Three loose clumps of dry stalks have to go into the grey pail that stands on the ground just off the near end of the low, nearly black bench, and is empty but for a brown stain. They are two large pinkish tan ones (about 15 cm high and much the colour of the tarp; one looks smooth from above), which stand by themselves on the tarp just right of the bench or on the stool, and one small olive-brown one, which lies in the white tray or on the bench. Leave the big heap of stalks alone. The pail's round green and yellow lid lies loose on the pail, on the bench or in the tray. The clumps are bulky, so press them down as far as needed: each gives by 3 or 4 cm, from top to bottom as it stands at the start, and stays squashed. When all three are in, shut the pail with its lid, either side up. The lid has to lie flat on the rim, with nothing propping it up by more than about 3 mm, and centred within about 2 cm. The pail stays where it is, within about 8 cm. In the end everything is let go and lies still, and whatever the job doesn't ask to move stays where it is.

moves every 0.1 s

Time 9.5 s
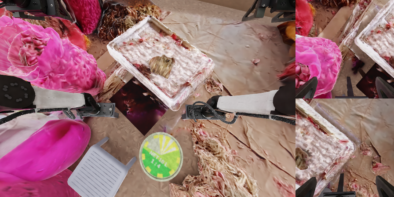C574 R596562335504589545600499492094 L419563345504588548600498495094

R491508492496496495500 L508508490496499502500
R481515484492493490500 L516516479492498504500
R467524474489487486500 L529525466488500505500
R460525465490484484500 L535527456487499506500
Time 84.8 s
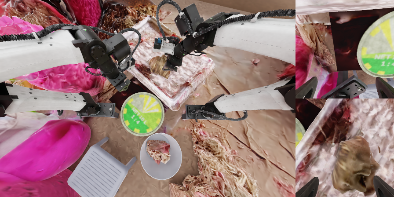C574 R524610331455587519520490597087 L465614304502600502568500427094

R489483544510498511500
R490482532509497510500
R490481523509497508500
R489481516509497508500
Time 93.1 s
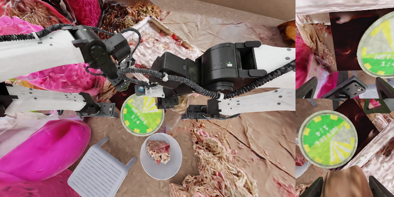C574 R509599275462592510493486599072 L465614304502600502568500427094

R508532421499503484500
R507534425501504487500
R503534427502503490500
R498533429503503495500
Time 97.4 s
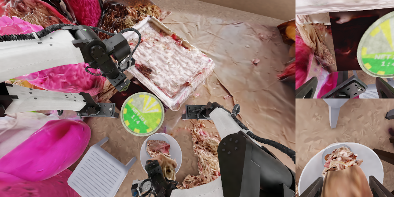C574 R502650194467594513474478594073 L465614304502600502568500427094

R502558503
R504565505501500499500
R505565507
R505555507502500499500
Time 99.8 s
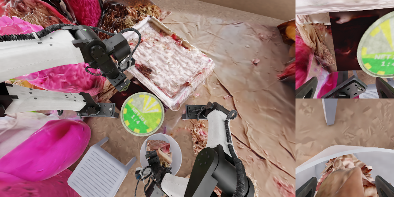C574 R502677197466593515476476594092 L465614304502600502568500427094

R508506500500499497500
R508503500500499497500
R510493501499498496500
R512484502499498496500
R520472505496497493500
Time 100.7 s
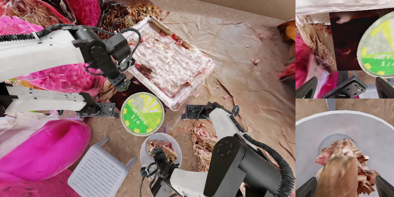C574 R511668202473596509473484595093 L465614304502600502568500427094

R540474507486494488500
R526482499488495491500
R515488495492496494500
R507489494494497496500
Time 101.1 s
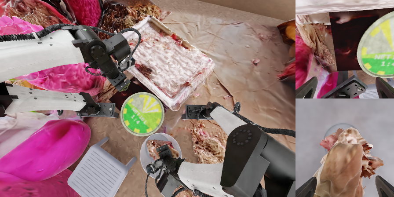C574 R521664204481598499469494595093 L465614304502600502568500427094

R504489495496498497500
R503489496496498498500
R503489497496498498500
R501489497497498499500
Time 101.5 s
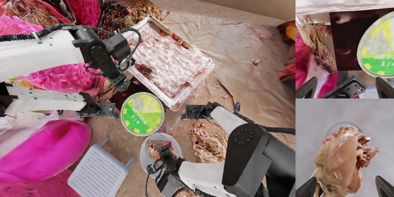C574 R522663203483598497467497594093 L465614304502600502568500427094

R500491497
R500495499
hold
hold
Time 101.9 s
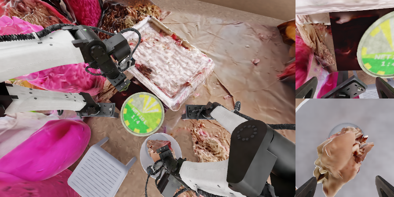C574 R522661203483598495466499594093 L465614304502600502568500427094

hold
hold
hold
hold
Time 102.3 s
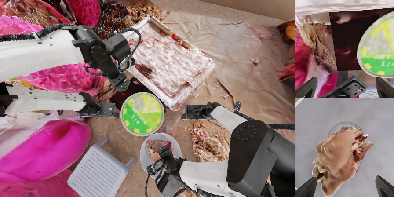C574 R522661203484599496466499594093 L465614304502600502568500427094

R498499499
R498499499
R499499499
R499499498
R499499498
R499499498
R499499499
R499499498
hold
R499499499
R500496495500501501494
R502494490500501501494
R503493487500501501488
R505493486500501501488
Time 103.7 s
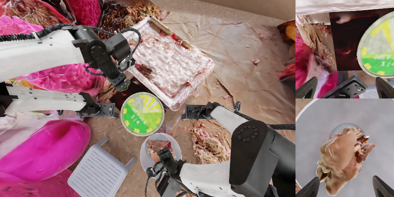C574 R522660201483598495466499594081 L465614304502600502568500427094

R505504492500501500488
R503514497501501500488
R504525503502502499488
R506534505503502498488
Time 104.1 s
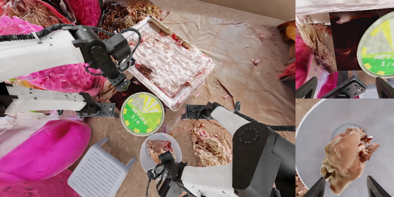C574 R523660199484599495466499594063 L465614304502600502568500427094

R510542509504501497488
R512543511505501496488
R513540512504501496488
R515539514505501495488
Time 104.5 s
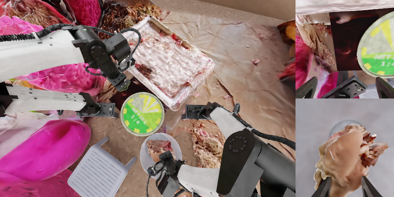C574 R523667200485599496466498594049 L465614304502600502568500427094

R516536516505501495488
R516532516506501495488
R516527516506501495488
R517525517506501495492
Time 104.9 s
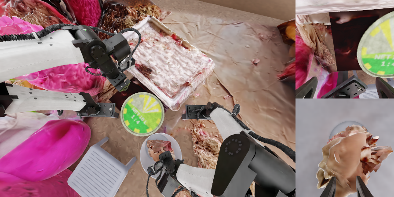C574 R523669199484599495466499594031 L465614304502600502568500427094

R510511511504501497500
R504498504501501500500
R502484502500501501500
R500470500500501502500
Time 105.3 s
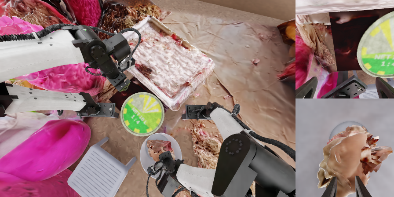C574 R523668199484599495466499594029 L465614304502600502568500427094

R500462501
R501460502
R502473503
R502486503
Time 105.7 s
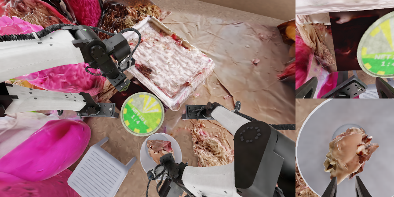C574 R522658199483598494467500594029 L465614304502600502568500427094

R501494502
R500495500
R498494498
R498494497
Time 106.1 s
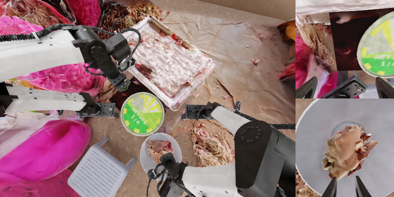C574 R523658200485599496467499594029 L465614304502600502568500427094

R497494497
R497495497
R497496498
R498497499
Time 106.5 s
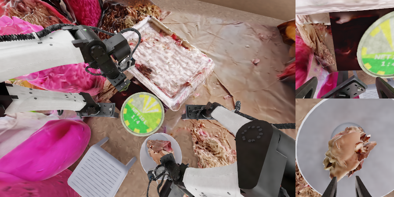C574 R523657199483599496467498594029 L465614304502600502568500427094

hold
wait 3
R498511498
R496522496
R496531496
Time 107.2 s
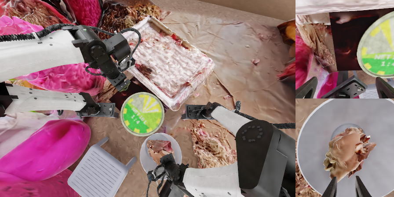C574 R522658199483598496467498594029 L465614304502600502568500427094

R497539498
R502544503501500498500
R505544505502500497500
R510544510503500496500
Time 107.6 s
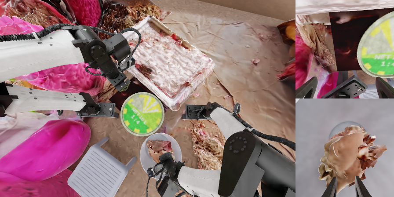C574 R523667200485599498467497594029 L465614304502600502568500427094

R515545516504500494500
R518544519505500492500
R524548524507499490500
R526546527508499490500
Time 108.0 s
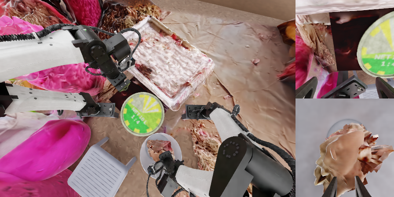C574 R523671200485599500467496594028 L465614304502600502568500427094

R528545528508500489500
R527543527507500489500
R525540525506500490500
R521531519504500492500
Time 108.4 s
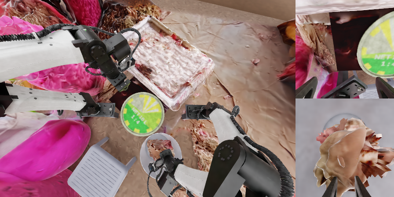C574 R525675202488599503467493594028 L465614304502600502568500427094

R521529519504500492500
R521529519504500492500
R520529518504500492500
R520529518504500492500
R520528518504500492500
R507512505499500498500
R493495491494500503500
R491483488493500504500
R488471486492500505500
R490461488493500504500
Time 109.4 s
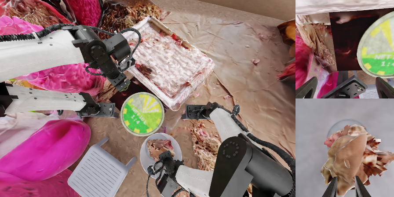C574 R522669199484599497467497594028 L465615304502600502568500427094

R495458495496500502500
R501474503
R504491507502500498500
R505503508503500497500
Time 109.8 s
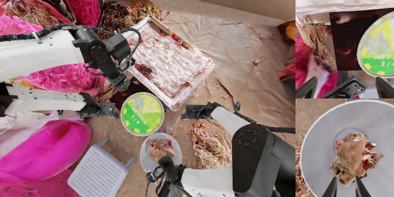C574 R520659197481598493467500595028 L465615304502600502568500427094

R505507508503500497500
R504506506502500498500
R503506505
R502506504
R502506504
R503505504
R503505503
R503505503
R503505503
R503505503
R503505503
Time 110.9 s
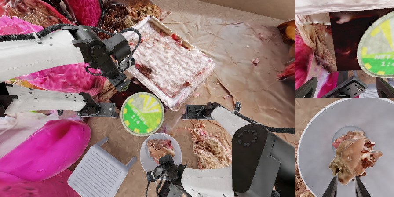C574 R521659197482598495467499595028 L465615304502600502568500427094

R503504503
R502503502
R501502501
hold
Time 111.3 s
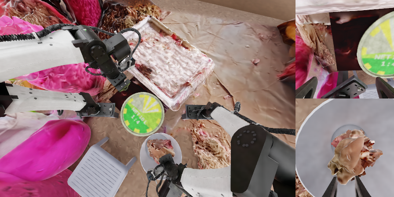C574 R522660198482598495467498594028 L465615304502600502568500427094

hold
hold
hold
R502490514503498497540 L507510489500506498500
R503481529507496494540 L514519479500512495500
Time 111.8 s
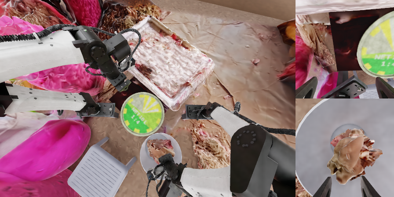C574 R522660200484599497467497594056 L466616303502600502566500425094

R502468545509495493540 L515530465498519495500
R499453552508495493527 L515532459497521494500
R494444556505494494518 L514529461497520494500
R493444559504493494505 L513526464497518494500
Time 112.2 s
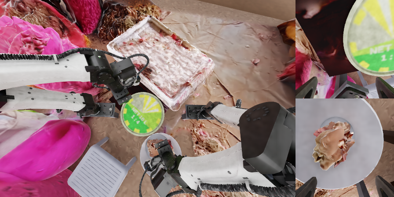C574 R519649215489599504465493593093 L467627290502600498548497412094

R494455564504493494500 L509521470497514495500
R496463565504493493500 L505518474497512496500
R498472560503494494500 L503511484497507497500
R498476555502494495500 L503505490498503497500
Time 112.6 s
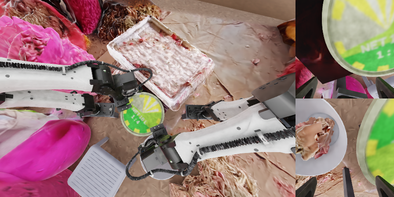C574 R515640236493599508465491593093 L468632283503600496537495407094

R499479546501495496500 L503501495498501498500
R499481540500495497500 L501501495
R500483531500497498500 L500501495
R499483526 L500501495
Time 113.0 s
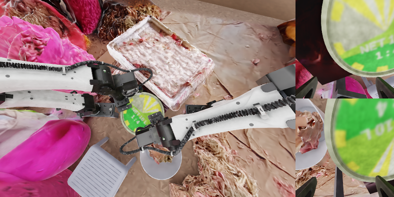C574 R514637249497600509465490593093 L469632283504600496537494407094

R500485514 L499501495
R500486506 L499501496
R500487500498498502500 L499500498
R500487499498499502500
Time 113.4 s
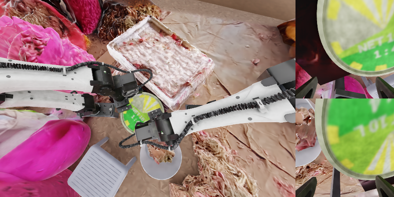C574 R514636252498600510463490593093 L469632282504600494536493407094

R499487499498500502500
R499490499
R499494499
R498497499
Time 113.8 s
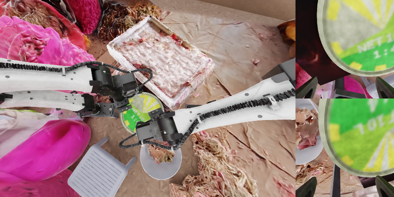C574 R515634252498600509463491592093 L469632282505600494536493407094

R497497499
R496497499
R496497499
R496498499
